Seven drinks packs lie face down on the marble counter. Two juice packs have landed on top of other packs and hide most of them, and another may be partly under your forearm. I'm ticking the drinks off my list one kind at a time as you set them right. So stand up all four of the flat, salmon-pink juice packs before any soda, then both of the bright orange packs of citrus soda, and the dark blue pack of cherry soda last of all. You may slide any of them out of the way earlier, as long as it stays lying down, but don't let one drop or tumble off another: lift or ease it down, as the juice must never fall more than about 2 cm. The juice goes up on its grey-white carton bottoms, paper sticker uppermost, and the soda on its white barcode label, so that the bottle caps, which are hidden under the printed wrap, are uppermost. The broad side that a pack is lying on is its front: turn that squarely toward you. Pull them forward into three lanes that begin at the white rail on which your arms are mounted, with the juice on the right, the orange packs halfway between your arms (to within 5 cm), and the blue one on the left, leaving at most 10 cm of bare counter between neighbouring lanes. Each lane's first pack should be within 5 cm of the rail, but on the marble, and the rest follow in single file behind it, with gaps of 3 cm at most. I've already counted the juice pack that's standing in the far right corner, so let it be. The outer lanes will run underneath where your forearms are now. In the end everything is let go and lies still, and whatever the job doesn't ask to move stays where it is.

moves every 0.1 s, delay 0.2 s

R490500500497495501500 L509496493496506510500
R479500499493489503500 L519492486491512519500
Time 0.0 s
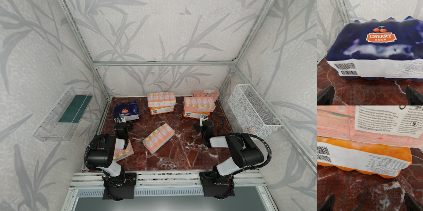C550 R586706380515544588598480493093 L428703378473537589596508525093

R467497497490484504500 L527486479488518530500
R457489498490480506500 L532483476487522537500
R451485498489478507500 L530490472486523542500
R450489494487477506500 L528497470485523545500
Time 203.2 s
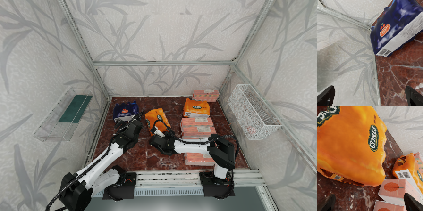C550 R508696351504548588558427537092 L438669354449541576557582494092

R444519499522489460500 L472475500498496486500
R452517502521493464500 L477477501498497487500
R472510503516497476500 L490488503498501491500
R489506502511500486500 L501495505498504495500
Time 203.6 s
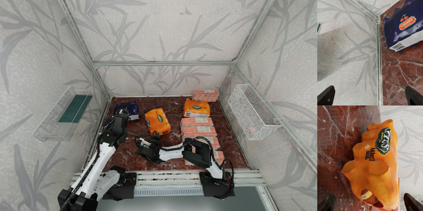C550 R489708349501531595515406531092 L424660352446548569569573504092

R499499500507502493500 L507500506497506497500
R501497499505502497500 L507499506498505498500
R503500498503502497500 L505497506499504499500
R503502498502502498500 L504496507500503500500
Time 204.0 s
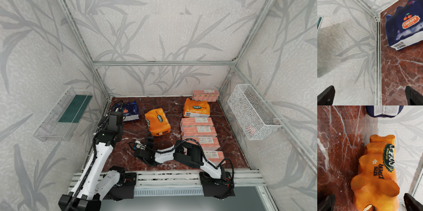C550 R483710350501522598500402522092 L422658352448552568573569503092

R504503497502502497500 L503495506
R504503497502502497500 L502496505
R503503497502502498500 L501497504
R502503498 L501498503
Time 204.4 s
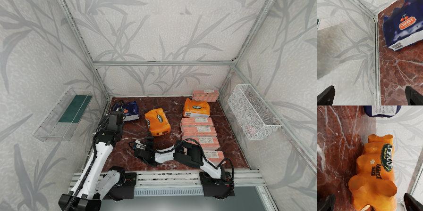C550 R483710350502520598500402520092 L423658352450553569573568501092

R501501498 L500498502
L500498501
L500497501
L500498501
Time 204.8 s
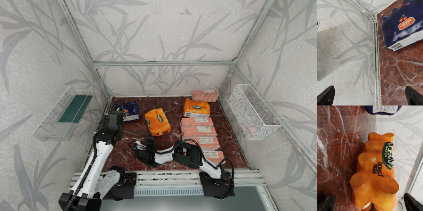C550 R484710350503519598499402519092 L423658353450553569573568500092

L500498501
hold
hold
hold
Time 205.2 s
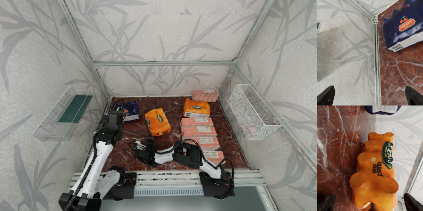C550 R484710350504519598499402519092 L423658353450552569573568501092

hold
R499500503
R499501506
R500501512
R500501518
R500502522
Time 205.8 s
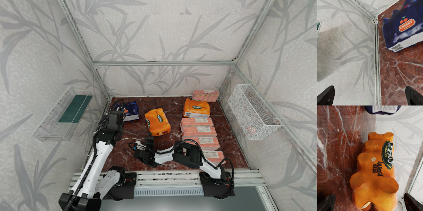C550 R484710350503519598499402519092 L423658353450552569573568501092

R501503527
R501504527
R499503524
R497503518498497500500
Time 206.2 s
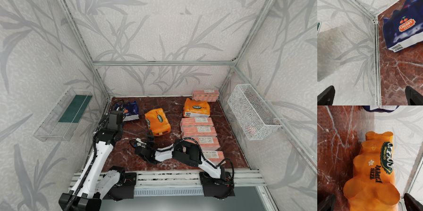C550 R484710355505518598499402518092 L423658353450552569573568501092

R499503514498497500500
R500503511498497500500
R502503510
R504504510
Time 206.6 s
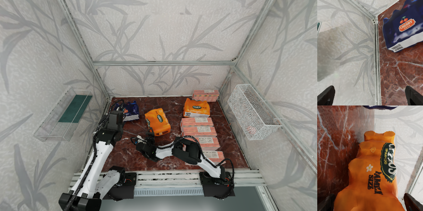C550 R485710360506518598499402518092 L423658353450552569573568501092

R506504509
R508505509
R508504508
R507503507
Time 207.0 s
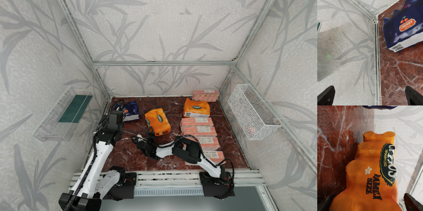C550 R485710362505518598499402518092 L423658353450552569573568501092

R507503507
R507503507
R507504506499499499460
R507504506498499499460
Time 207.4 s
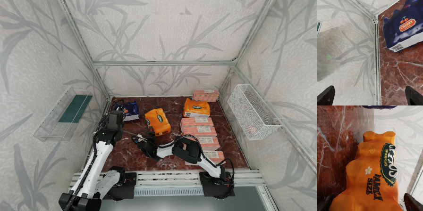C550 R486710362504518598500402518092 L423658353450552569573568501092

R507503506498499499460
R507503506498499499460
R506503506499499498460
R506503506
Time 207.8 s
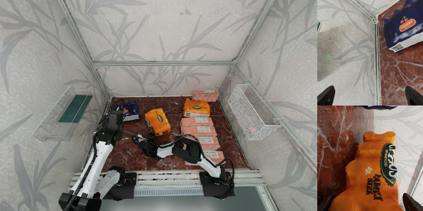C550 R486710362503518598500402518088 L423658353450552569573568501092

R506503506
R506503506
R506503506
R506503506
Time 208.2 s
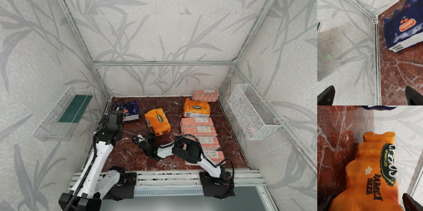C550 R486710362503518598500402518088 L423658353450552569573568501092

R506503506
R506503506
R506503506
R504484507502503504490
R502466509506506511490
R503456510507507515490
R503446511507508520490
R503441511506508525490
R503437512505508529490
R505445512501507528490
R506454512500507526490
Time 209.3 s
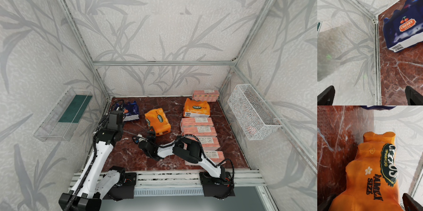C550 R486710362502519598502402519088 L423658353450552569573568501092

R506461510499506522490
R506469509499505519490
R506475508498504516490
R506480508498504514490
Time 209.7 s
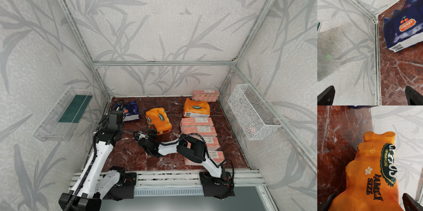C550 R487705363502524597515404523088 L423658353450552569573568501092

R506485508497503512490
R506489507496502511490
R507492507495502511490
R506493507496502510490
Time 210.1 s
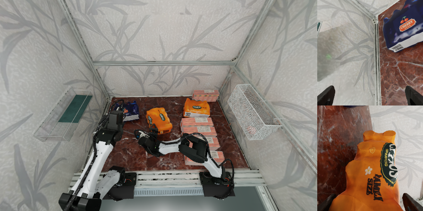C550 R488704363503525597520405524088 L423658353450552569573568501092

R505494507496501509490
R504495507496501508490
R504495507497501508490
R504495507497501508490
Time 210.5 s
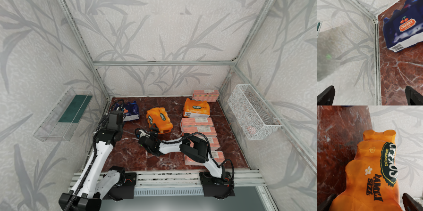C550 R489703364503527596522406525088 L423658353450552569573568501092

R504495507497501507490
R503496506497501507490
R502497506498501505490
R501500505499501503490
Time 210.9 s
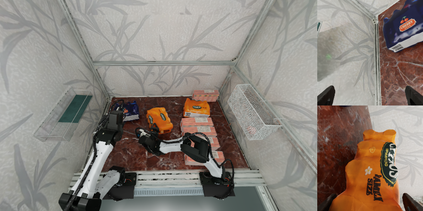C550 R490702364503528596525407526088 L423658353450552569573568501092

R500501504
R500501504
R505496506496501509490
R510492507493502517490
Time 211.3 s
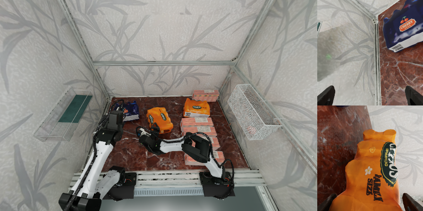C550 R490701364503528596527407527088 L423658353450552569573568501092

R515491508490503524490
R518494507488503527490
R519504503486502526490
R519514499484501523490
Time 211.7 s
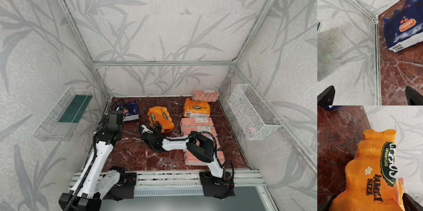C550 R493697366501533594542414530088 L423658353450552569573568501092

R519527492482500521490
R518538487480499519490
R515539483481499521490
R512539480481499522490
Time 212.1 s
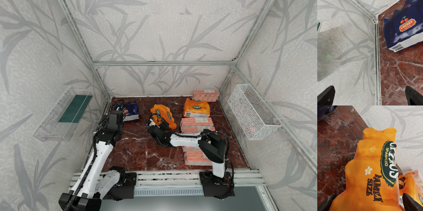C550 R501691369495541591565432534088 L423658353450552569573568501092

R509541474482499524490
R506542469482498526490
R506545465482496526490
R503548459481492525490
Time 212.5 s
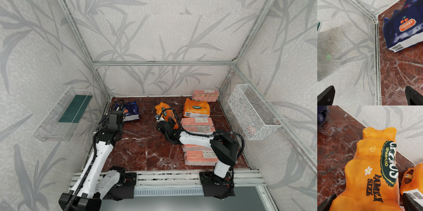C550 R511687371488544589583455533088 L423658353450552569573568501092

R500551455481486523490
R496553452480480521490
R485552446481471515490
R475549440483462508490
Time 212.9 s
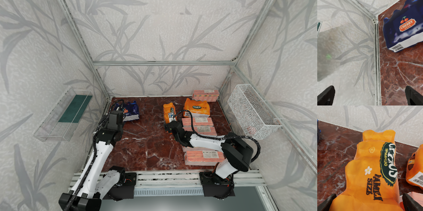C550 R524687370482541590597489524088 L423658353450552569573568501092

R463545431485452500490
R457543424486445495490
R459542423486444495490
R461541422485444496490
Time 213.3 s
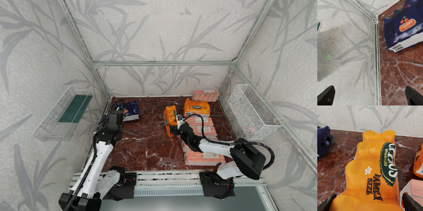C550 R529689365465538586593507535088 L423658353450552569573568501092

R464540422485443496490
R466539420485443497490
R469538418484443498490
R471536415484442499490
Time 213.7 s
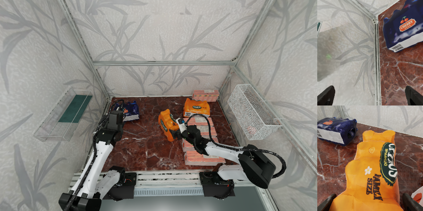C550 R527688357441538572579507561087 L423658353450552569573568501092

R473534412483442500490
R475533408482441501490
R478531404481442501490
R481527400480442502490
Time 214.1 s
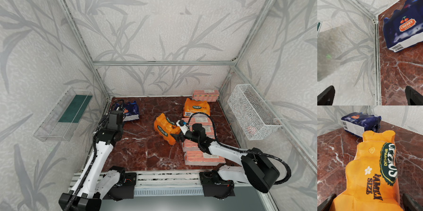C550 R526688351423538552558507581087 L423658353450552569573568501092

R484525397479443503490
R487523394478445503490
R491521394477448504490
R496519394476451504490
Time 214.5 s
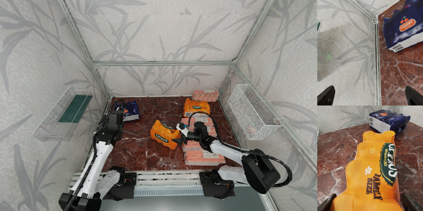C550 R524688341411537527532507594087 L423658353450552569573568501092

R500518396474455503490
R503517398473459503490
R505515401473462502490
R507514403472465501490
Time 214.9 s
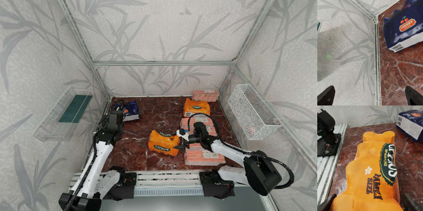C550 R523688329407536503506507600087 L423658353450552569573568501092

R507514412472469501490
R507514421472473500490
R506514432472477500490
R506514438472480499490
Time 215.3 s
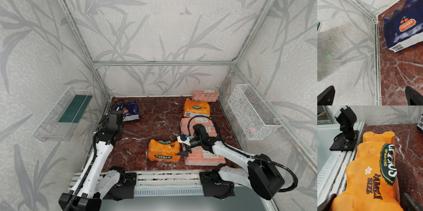C550 R524688318408536488490508599087 L423658353450552569573568501092

R505516445473484497490
R505517450475486496490
R499510471488491497490
R494502491501497498490
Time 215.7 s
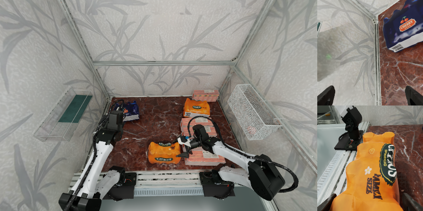C550 R524688317408536485487508599087 L423658353450552569573568501092

R494502491500497498490
R494503489499496498490
R494503489499496498490
R494503490499496498490
R495503490499496498490
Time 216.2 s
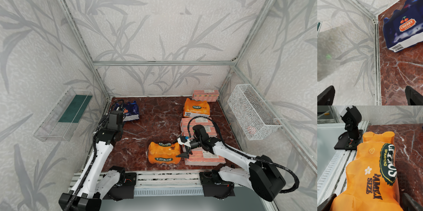C550 R524688316408536486487508599087 L423658353450552569573568501092

R495503490499496499490
R495503491499496499490
R495503491499496499490
R496503491499496499490
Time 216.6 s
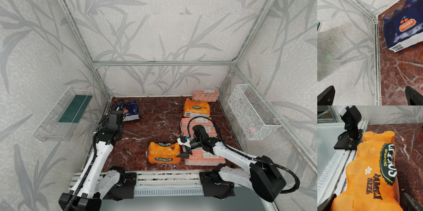C550 R524688316408537486488508599087 L423658353450552569573568501092

R496503491499495500490
R496503492499495500490
R496503491499495500490
R498502496499498500490
